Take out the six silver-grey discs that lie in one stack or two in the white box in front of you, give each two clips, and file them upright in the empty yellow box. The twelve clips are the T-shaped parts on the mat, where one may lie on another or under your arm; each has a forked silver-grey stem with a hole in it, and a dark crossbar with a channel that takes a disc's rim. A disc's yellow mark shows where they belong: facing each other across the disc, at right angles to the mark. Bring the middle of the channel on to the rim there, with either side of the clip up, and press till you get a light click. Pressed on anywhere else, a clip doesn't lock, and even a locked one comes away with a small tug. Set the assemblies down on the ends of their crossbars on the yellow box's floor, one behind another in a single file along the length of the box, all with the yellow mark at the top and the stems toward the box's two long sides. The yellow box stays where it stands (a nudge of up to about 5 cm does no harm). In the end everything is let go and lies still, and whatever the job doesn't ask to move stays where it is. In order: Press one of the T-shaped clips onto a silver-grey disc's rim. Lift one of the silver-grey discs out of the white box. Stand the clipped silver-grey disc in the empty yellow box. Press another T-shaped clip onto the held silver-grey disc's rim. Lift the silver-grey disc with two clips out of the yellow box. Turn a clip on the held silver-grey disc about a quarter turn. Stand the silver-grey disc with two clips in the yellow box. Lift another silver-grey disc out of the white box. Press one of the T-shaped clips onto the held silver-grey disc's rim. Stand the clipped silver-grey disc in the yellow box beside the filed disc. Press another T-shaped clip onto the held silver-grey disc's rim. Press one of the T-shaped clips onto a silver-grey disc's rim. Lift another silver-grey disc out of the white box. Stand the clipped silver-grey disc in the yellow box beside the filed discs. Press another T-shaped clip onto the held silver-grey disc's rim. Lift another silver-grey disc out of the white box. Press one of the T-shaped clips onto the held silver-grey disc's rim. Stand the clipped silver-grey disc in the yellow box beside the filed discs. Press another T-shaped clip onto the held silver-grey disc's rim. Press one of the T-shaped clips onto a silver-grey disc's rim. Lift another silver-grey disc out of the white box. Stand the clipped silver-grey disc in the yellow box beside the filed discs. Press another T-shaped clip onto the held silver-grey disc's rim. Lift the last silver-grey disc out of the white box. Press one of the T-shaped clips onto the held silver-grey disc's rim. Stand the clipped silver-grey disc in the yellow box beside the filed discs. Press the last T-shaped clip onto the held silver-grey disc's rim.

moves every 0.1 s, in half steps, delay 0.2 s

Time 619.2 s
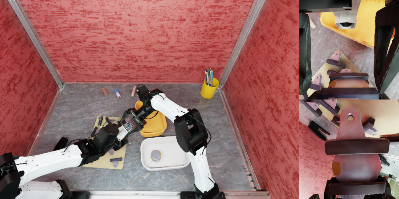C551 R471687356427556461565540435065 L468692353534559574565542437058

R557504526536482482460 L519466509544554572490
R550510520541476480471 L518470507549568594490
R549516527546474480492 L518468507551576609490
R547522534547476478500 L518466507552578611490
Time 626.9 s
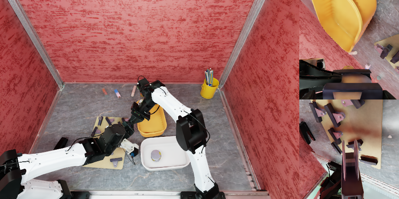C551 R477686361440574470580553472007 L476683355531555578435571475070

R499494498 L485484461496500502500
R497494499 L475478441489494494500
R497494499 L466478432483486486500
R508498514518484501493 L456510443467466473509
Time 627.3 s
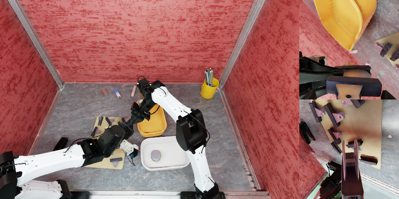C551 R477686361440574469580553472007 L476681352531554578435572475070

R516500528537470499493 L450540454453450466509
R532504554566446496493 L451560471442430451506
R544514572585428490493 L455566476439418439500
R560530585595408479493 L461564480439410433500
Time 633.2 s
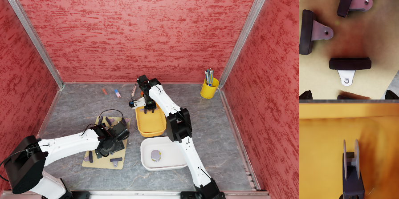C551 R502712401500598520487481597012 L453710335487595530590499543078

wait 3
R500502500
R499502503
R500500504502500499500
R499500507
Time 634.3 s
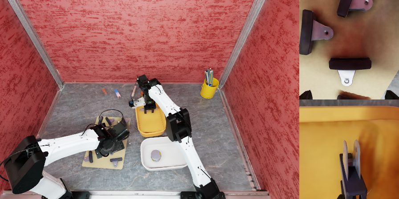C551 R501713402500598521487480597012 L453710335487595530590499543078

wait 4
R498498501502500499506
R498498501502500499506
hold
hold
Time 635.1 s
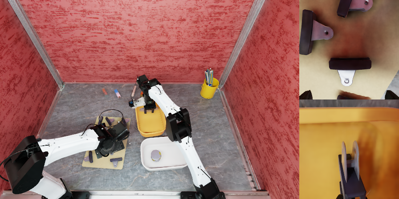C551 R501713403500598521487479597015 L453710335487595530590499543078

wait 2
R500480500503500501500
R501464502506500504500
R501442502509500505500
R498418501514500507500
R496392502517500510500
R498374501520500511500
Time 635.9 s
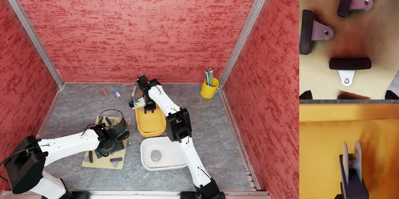C551 R502713402500598521487479597017 L453710335487595530590499543078

R503388481517510514500
R505406461512520517500
R512440410501546522540
R506460382497568529540
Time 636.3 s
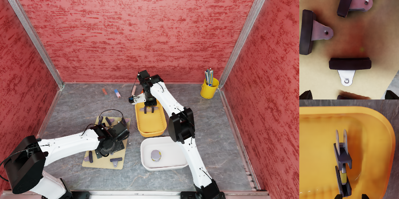C551 R502702401498596526489474596017 L453710335487595530590499543079

R500478358493588534529
R489480357492600538510
R488482361492610538505
R496488358489614535500
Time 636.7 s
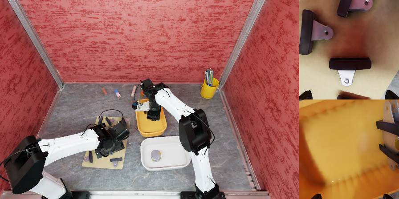C551 R508700375500598519526482595065 L453710335487595530590499543079

R500494352487614530500
R501498350487614525500
R499502357487604521500
R501504365487596516500
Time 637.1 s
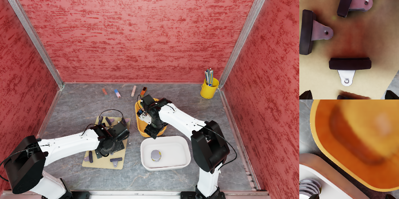C551 R510701353500599513566490574065 L453710335487595530590499543079

R499502402491574515500
R499500431494554511500
R496494465497534508500
R493492483499522507500
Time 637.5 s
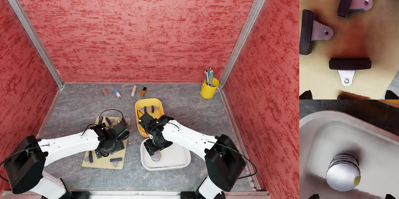C551 R511703333501600508590496543065 L453710335487595530590499543079

R491490495501512506500
R492490497501508506500
R492490497502504506500
R492490497502502506500
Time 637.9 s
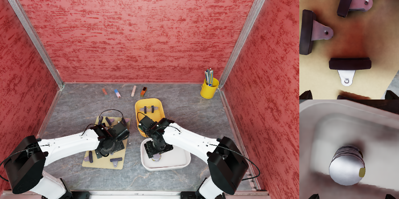C551 R512703330500600507594497533065 L453710335487595530590499543079

R492490497
R495494498
hold
hold
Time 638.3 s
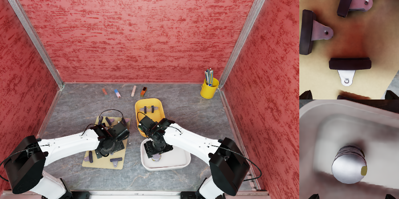C551 R511702330499600508595499532065 L453710335487595530590499543079

hold
R498518501500506500500 L494518502
R494536502498512501500 L489536505
R494552502498514501500 L489550509500498500500
R492558508497514499500 L494554516
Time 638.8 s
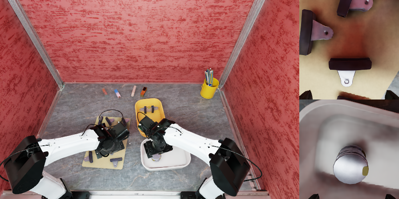C551 R511703330498600508595499531065 L452711335487595530590499543079

R491556510499510498500 L503548523
R489548511500506500500 L510544524
R493534509 L511532521
R496526506 L509526516
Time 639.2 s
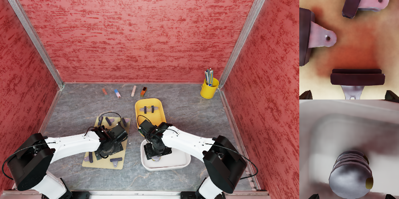C551 R510710330499600507597500525065 L450718337486595529590499544079

R497520503 L504518509
R501518502 L502514504
R501516502 L500512500
R503516501496500495500 L497512499
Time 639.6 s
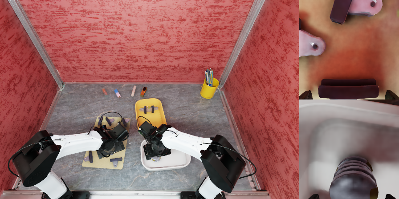C551 R510712331497600509597501524065 L452720339488594531590497544079

R504516498496500495500 L497512497
R504514498496500495500 L497512497
R502510499 L497512497
R503506501 L497508499
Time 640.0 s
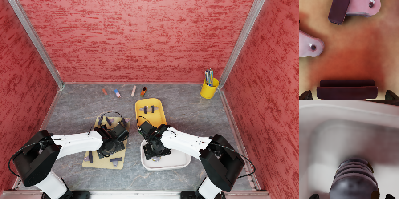C551 R509713331497600508597501524065 L452720339488594531590497544079

hold
hold
hold
hold
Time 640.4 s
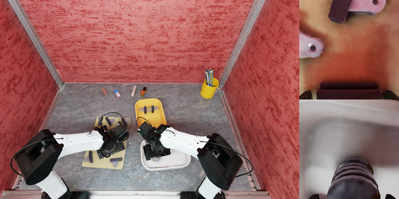C551 R510714331498600507597500524065 L451722339487595530590499544079

R500500500500500500478 L500500500500498500460
R500500500500500500478 L500500500500498500460
R500500500500500500488 L500500500500498500460
R500500500500500500494 L500500500500500500460
R500500500500500500494 L500500500500500500460
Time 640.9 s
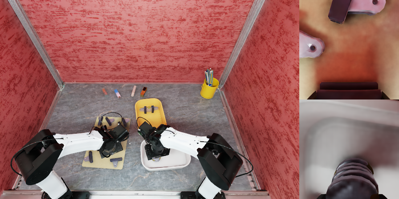C551 R510714331498600507597500524050 L451722339487595530590499544058

R500500500500500500494 L500500500500500500460
R500500500500500500504
hold
R495474504503500501500 L505476502503498497490
R491450508503500503500 L509452507504498494490
R486424513507492510500 L513426505505494481490
R485404515508486518500 L518402506506490467490
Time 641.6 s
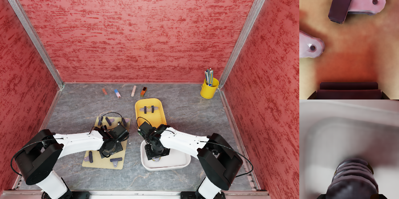C551 R510713331499600507597500524050 L451722339487595529590499544058

R480408515512470532500 L522398499507484449490
R475418517514458544500 L528410494506480437490
R461432521523440553500 L538424486501482426490
R446444521530428561500 L547434482498486418490
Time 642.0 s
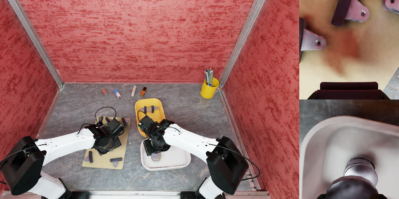C551 R507703333489599510595508531050 L453710340500595531586484549058

R429442526545416565500 L558428488502492412490
R414430537559412572500 L568416497508496407490
R410416545574412575500 L568408501513502409490
R413408546584416575500 L565402505517506412490
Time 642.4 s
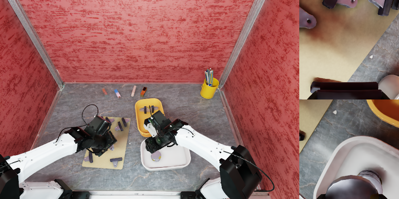C551 R503697336461591512577525558050 L456702337530590532569456558058

R420406543592420572500 L561398504518510416490
R425404539598424567500 L558396503522514419490
R431402536605426562500 L553392501525518422490
R434404535610430559500 L550388500529520425490
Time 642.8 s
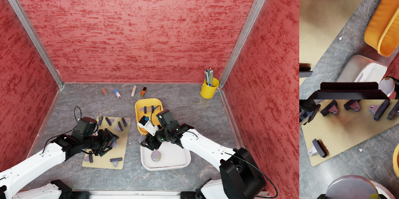C551 R494692341430570517543522588050 L461694337560572536546432558058

R440412532615434555500 L548384499533524429490
R445418530618438552500 L547380497536528432490
R448414527623440549500 L541378495540532435490
R449410524630444549500 L538376492541534439490
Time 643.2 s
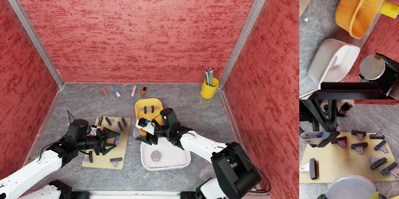C551 R487686347411542517512486598050 L466686337580547536525418552058

R453410522633448547500 L534388494543534447490
R456408523637452546500 L531396496544532455490
R460408528628460541500 L523418508538526466490
R464418527618466536500 L517434519531520476490
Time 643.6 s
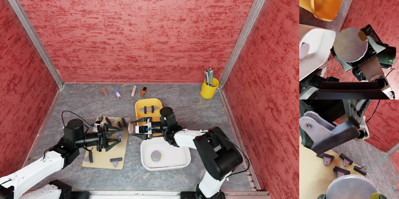C551 R479683351402518507495441580050 L471677338593522531508409542058

R473434518591476529500 L509450522525514483490
R481452512568482521500 L508450523522510486490
R493464505543490514500 L506444513525508487490
R496468502529494512500 L507444506524508490490
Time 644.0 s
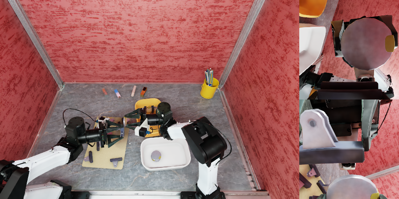C551 R474677357400502496496410543050 L472676342596513525503408538058

R501474502518496507500 L506448499522508491490
R500478504514498507500 L506452499521506493490
R500482504511500506500 L504456500519506494490
R499482507511500504500 L504456500519504494490
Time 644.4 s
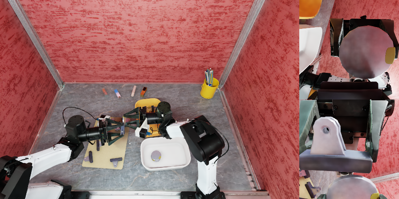C551 R473675357400499492498405532050 L473675343596511524501407536058

R501484506508500503500 L504462498517504495490
R500488504 L501472497513502494490
R501496502 L500482496509502496490
L499488498506500498490
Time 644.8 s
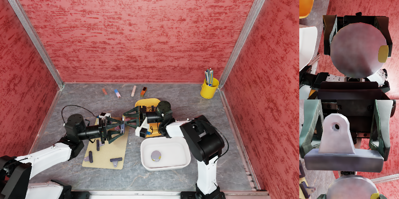C551 R473673357400498492500404528050 L473671343597508523500405532058

L499494498
hold
hold
L501506502
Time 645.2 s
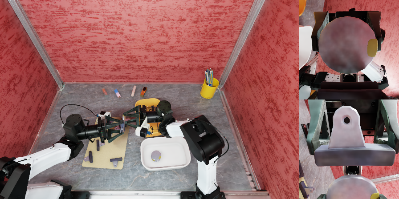C551 R473673357400498492500404528050 L473669343597505523499404528058

L501506502
L501506502
L501506502
L501504502
L501504502
L501504502
L500504500
L500504500
L500504500
L500504500
L500504500
R498498496498498501500 L499506503
R497496493496498500500 L499508503501498502490
R496494491494496501500 L500508504
R496494491494496501500 L500508504502498504490
R499494492494496501500 L500510504
R499494494 L501508502
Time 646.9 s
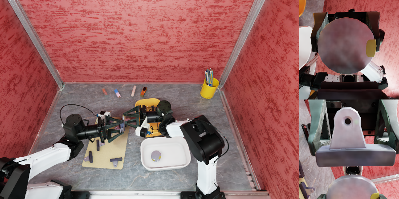C551 R473673357400498491500404529050 L473669343597506524499404528058

R499492492 L500506504
R498492490499496503500 L500504504503498503490
R497490488501494502500 L499504507503496503490
R496488486502494504500 L499504509505494502490
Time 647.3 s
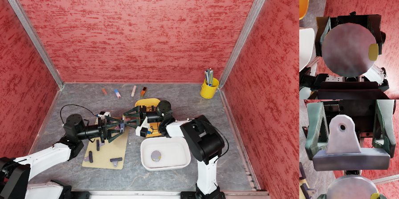C551 R473673357400498491499405531050 L473670344597507525499404529058

R496490485502492504500 L499502509505494502490
R495488483502492504500 L500502511505494502490
R495490478501492502500 L497502514505490502490
R493490473503490501500 L496504517503486503490
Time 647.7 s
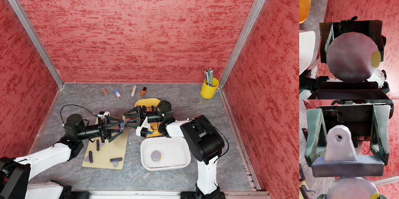C551 R473672356401497489500405531050 L473670345596507527499404528058

R495490467503486503500 L492506521502486504490
R494488461503482503500 L489508524502486504490
R492488462505480502500 L490508522502490504490
R492488460506476504500 L492508523501492502490
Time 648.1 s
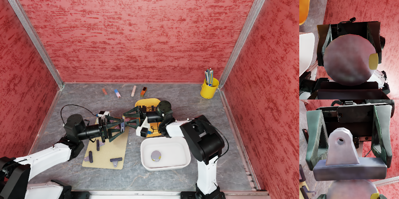C551 R473672356401497489499405531050 L473670345596507528499404527058

R493488468506482504500 L493508518499492503490
R498490479505490502500 L494508511499494503490
R497490484505494502500 L494506511499494503490
R497490484505496502500 L494506511499492503490
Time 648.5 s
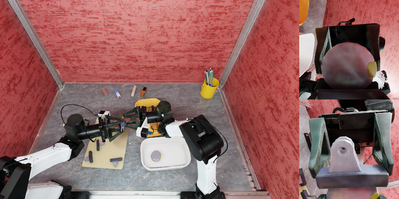C551 R473672354401497485498405531050 L473670345596507528499404527058

R497490484503496503500 L494506511499492503490
R497490484503494503500 L494506511499492503490
R497490484503494503500 L494506511499494503490
R497490484503496501500 L494506511499494503490
R498490486 L493506509499494503490
R498490486 L493506509499494503490
R498490486 L493506509499494503490
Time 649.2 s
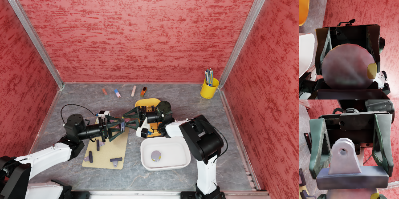C551 R472672354401497485499405531050 L473670346596507528499404527058

R499490487 L495506509
R499490487 L495504509
R500488489503496503500 L495502509
R500488489503496503500 L495502509
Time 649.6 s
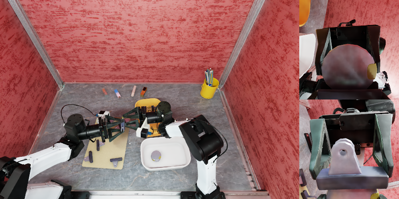C551 R472672354401497485498405531050 L473670345596508529500404527058

R498490490503496501500 L496504511
R499492492503496501500 L496506511
R499492492 L496506511
R499494492503494501500 L496506511
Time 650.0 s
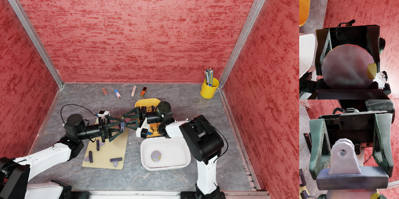C551 R472672354401497486499405531050 L473670345596507529500403526058

R499494492503494501500 L496506511
R499500498502498499516 L497506503498498501490
R500506504499500498516 L500504496
R499506509499502498511 L502504495
R502516514495504498500 L505500491
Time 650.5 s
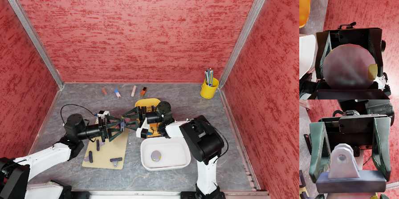C551 R472671353401496484499405530059 L473670346595508530500404527058

R520516517492504497500 L505500491
R542518521487504495500 L505498491
R556522524464508487500 L506504493501500502490
R561524526439512480500 L507510495501498506490
